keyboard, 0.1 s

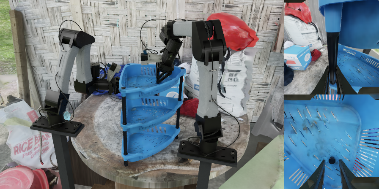R 76 523 1107, -35 94 3, -1 -4 100, 36. L -65 603 1185, 100 6 -3, -3 -1 -100, 17. Camera 879, 0 48 88, 100 0 0

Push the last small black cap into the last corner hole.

R> a1 L> x17
